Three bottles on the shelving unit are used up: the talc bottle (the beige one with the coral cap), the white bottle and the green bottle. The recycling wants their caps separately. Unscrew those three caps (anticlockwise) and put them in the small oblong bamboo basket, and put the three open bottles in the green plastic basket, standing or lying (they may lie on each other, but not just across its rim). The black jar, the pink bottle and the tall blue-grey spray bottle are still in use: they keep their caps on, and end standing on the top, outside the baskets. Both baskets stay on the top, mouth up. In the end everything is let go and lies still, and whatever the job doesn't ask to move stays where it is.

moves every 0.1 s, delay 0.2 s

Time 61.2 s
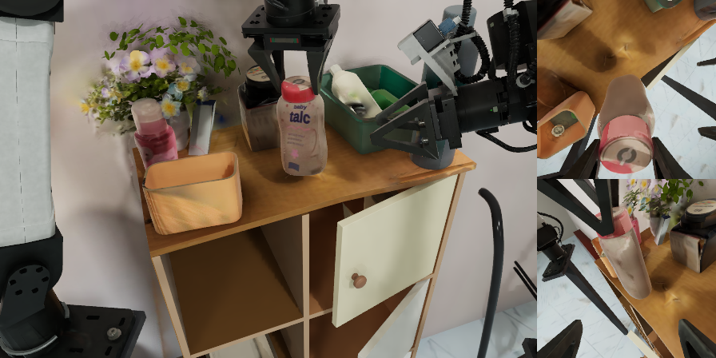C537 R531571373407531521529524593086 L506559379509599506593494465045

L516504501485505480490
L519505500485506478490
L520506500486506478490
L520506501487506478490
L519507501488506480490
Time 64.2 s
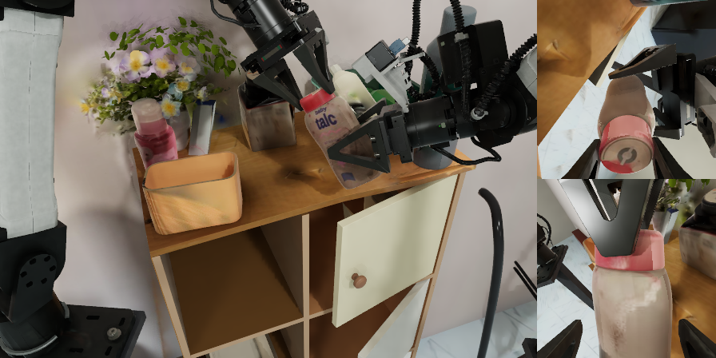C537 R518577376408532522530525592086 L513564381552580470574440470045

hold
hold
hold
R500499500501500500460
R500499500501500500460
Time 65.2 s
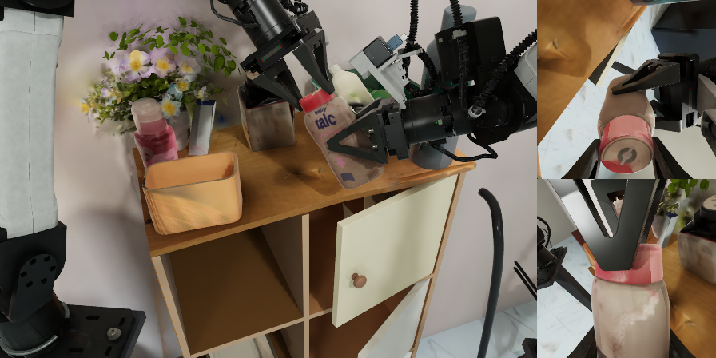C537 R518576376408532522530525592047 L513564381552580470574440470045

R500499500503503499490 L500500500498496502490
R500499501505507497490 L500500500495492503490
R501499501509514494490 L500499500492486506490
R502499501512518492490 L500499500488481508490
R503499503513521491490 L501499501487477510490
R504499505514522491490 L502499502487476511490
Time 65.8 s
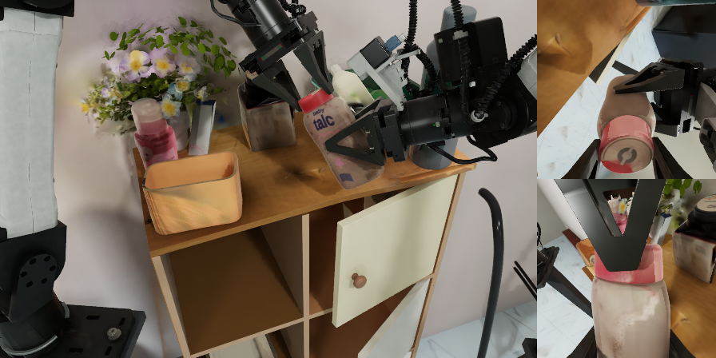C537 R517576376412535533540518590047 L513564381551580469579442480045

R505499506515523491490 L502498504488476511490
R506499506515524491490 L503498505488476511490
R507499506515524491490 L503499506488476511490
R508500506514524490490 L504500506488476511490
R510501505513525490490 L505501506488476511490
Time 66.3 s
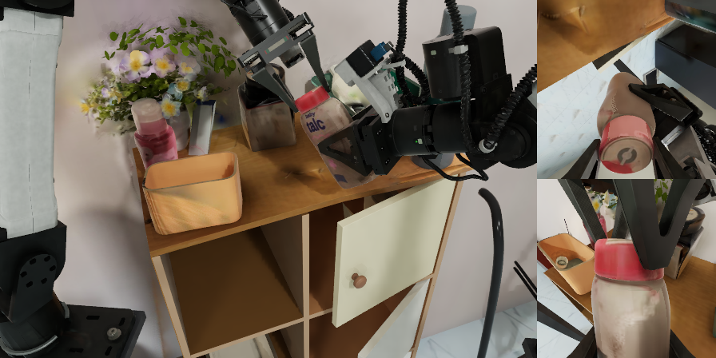C537 R517576377429536560563496577047 L511564380549582469587453514045

R511502504513525490490 L507502505488476510490
R512503504513525490490 L508504504487476510490
R512504504513525489490 L508506504487476511490
R512505504513525489490 L507506505487476511490
R512502505514524488490 L508505504486477511490
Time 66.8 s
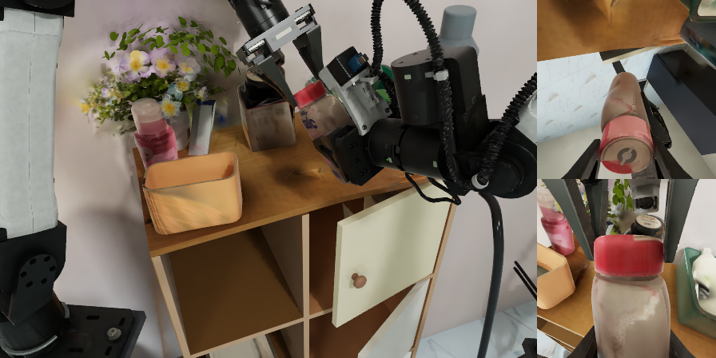C537 R517575377453532583581476554047 L510562381546583470584469545045

R510498505515524489490 L508505503486477510490
R508495506515524489490 L508504502485477510490
R506494504514521490490 L507504500487479509490
R507495503512518491490 L507504500488482508490
R507497502508512493490 L504500502491488506490
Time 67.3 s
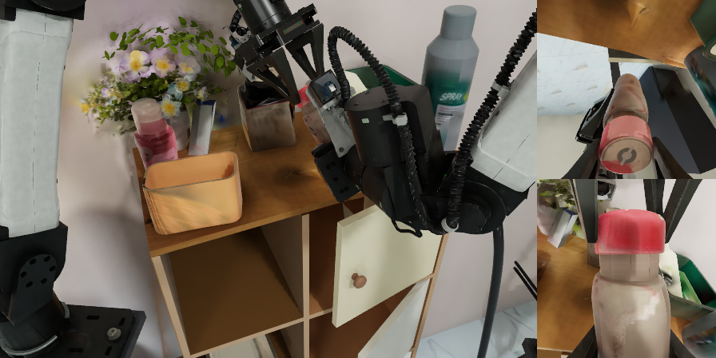C537 R519576378483521596588458525047 L510562382544584470571488570045

R505498501505507496490 L502497504494493504490
R503499501502504497490 L500497503496496503490
L498499502496498503490
R498502500 L497500502496498503490
R498503500 L496501503496499503490
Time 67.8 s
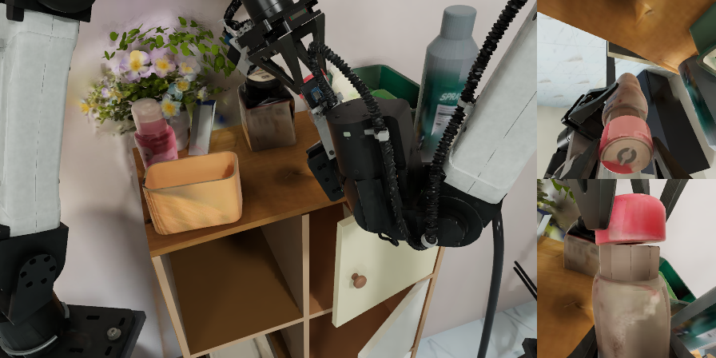C537 R521575379494515599588454512047 L511559383545584470564493576045

R500503500 L494503503496499503490
R502503501 L493505503496499504490
R502502501 L492504502496499504490
L494506502496500504490
L495508501496500503490
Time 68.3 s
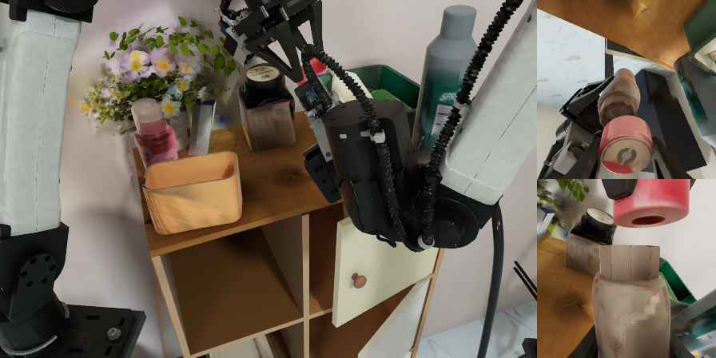C537 R520576378493515599586452513047 L510555384546584471564492577045

L496510500496500504490
L497511500496500504490
L497511500496500504490
L498511500496500503490
L498509500497500503490
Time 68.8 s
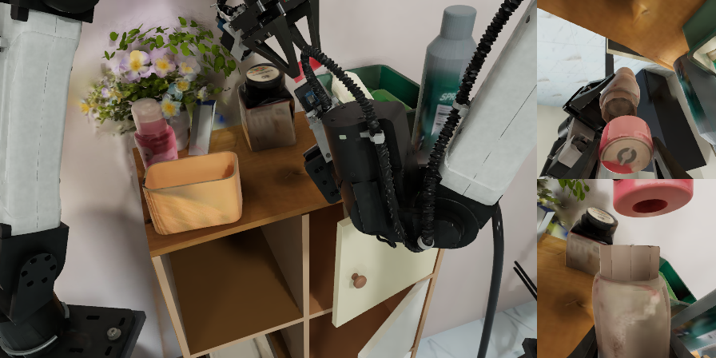C537 R520576378493516599586451513047 L509555384545584470564493577045

L498505500
L498502500
hold
hold
hold
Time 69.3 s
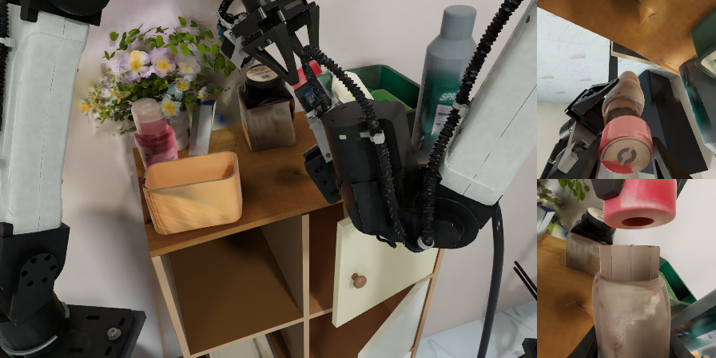C537 R520576378493516599586451513047 L509557384543584468564497577045

hold
L493501498502503501490
L485502496503506503490
R502498504499500500490 L476503491507510505490
R503497509497501500490 L468504487509513506490
R504494516494502500490 L465504483514517507490
R504488522493502502490 L465502484518519507490
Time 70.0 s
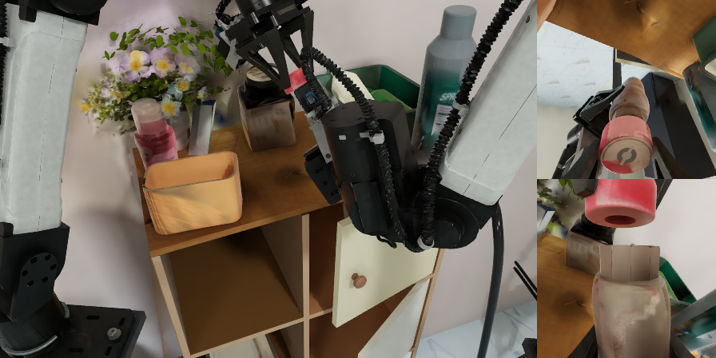C537 R521577379495517598586450513047 L504560383537587467569498572045

R505482527491502503490 L467506487518522508490
R507482529488501502490 L470510489516524509490
R508483531486501501490 L471514491514526510490
R509484530484500500490 L470515490512527511490
R509485529482499501490 L469513491512527511490
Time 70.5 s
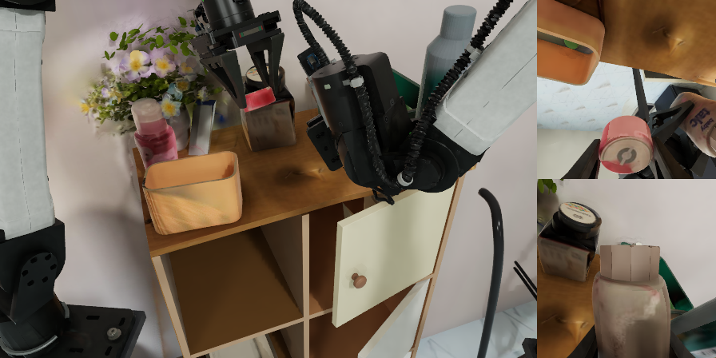C537 R524570391502526596587453511047 L491564378520594473585497553045

R510485529481499501490 L468511492512527511490
R509486531479500501490 L469511494512527511490
R508488532479500502490 L471511496511526511490
R505498521482499501490 L479507499510520508490
R506514520480500499490 L482511501509518507490
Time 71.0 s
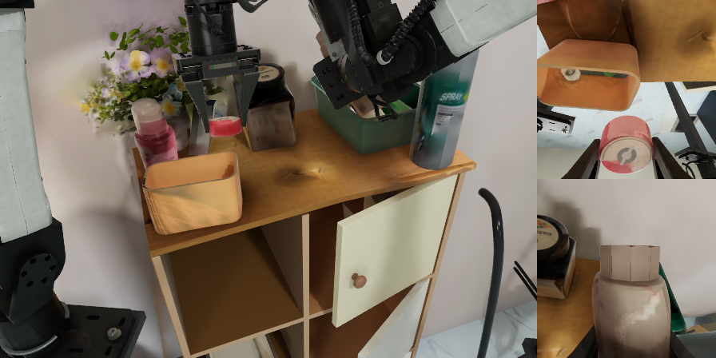C537 R528560408505543590589458515047 L479570374499598478597507524045

R507522522478500497490 L482514501508517507490
R504517519482500498490 L486512500507514506490
R510513522483503499490 L490516500506510504490
R512514523482504499490 L493519501507508502490
R508512518486503499490 L495515501506506501490
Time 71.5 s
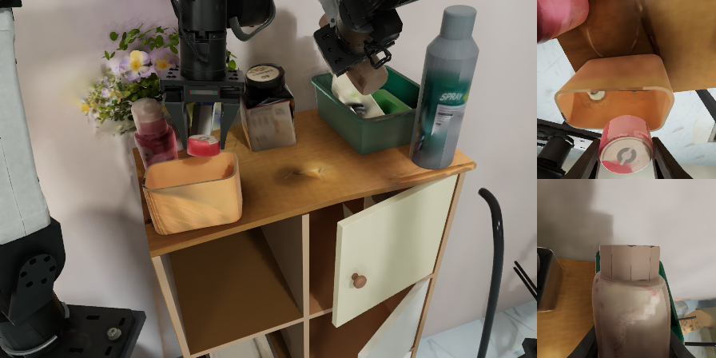C537 R531563419510559580589459520047 L473576373487598483599515508045

R516517516484505497490 L498514502506504500490
R521521513481506495490 L500514503506503499490
R524521518480508495490 L499516501505503499490
R532525515479510494490 L499516500504503499490
R535529505478509492490 L500514501505502499490
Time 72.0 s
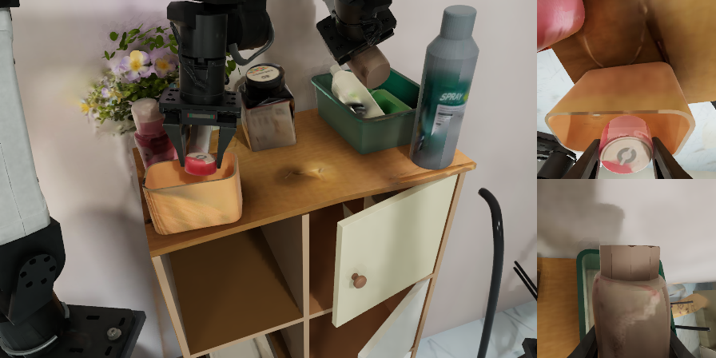C537 R535566431518571568589459519047 L471584373485598485599516505045

R531530498478508492490 L500513502504502499490
R526532491480506493490 L500511501504501500490
R522531488483505494490 L500509501504501500490
R519527486486504495490 L499509500503501500490
R515522489490503497490 L498508499503501501490
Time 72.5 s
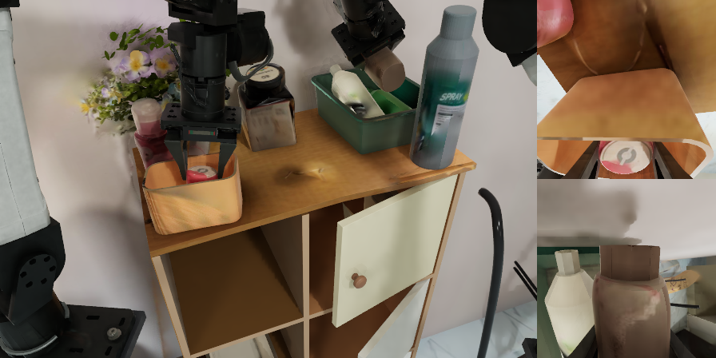C537 R546577436531581550588455518047 L471588373486598487599515504045

R512517491493502499490 L499507499
R510513493495501500490 L499506499
R508513493496501500490 L498505499
R507511494497501500490 L498506498
R505508495 L498506498
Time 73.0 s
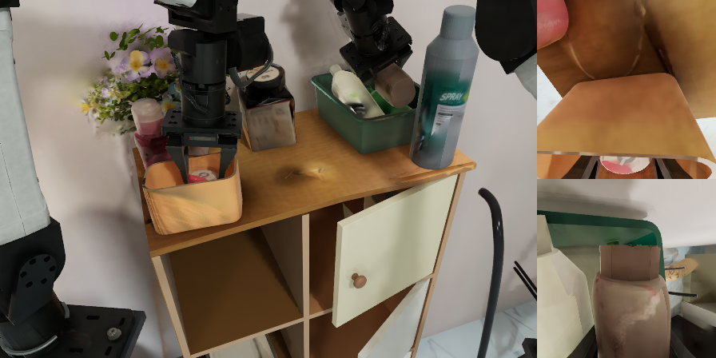C537 R550584434535583543587454519047 L471590373487598488599514504045

R505507495 L498507498
R506505495 L498506498
R505502495 L497505498
R503500494 L497504498
R503499494 L497504497
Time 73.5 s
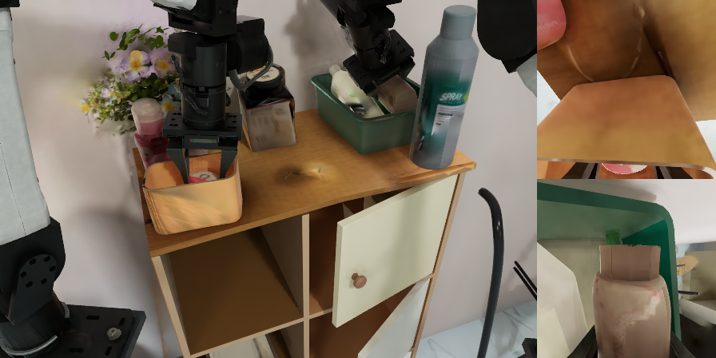C537 R551588433536583543587453518047 L471591373487598489599514504045

R503499494 L498503498
R503499494497499501490
R503499494497499501490
R503499494497499501490
R503499494497499501490
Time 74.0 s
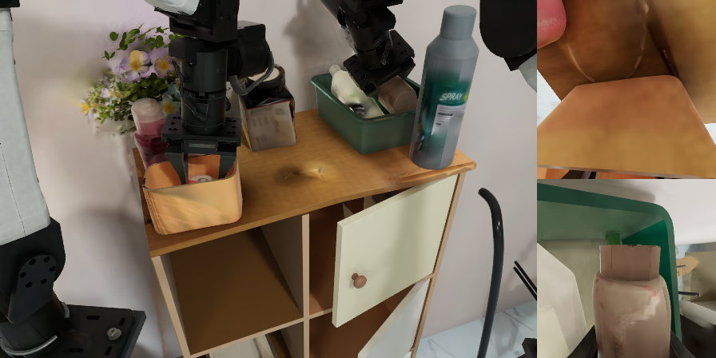C537 R551588433535583543587453518047 L471592373485598489599515503045

R502499494497500501490
R502499495
R502499496
R502499497
R502499498
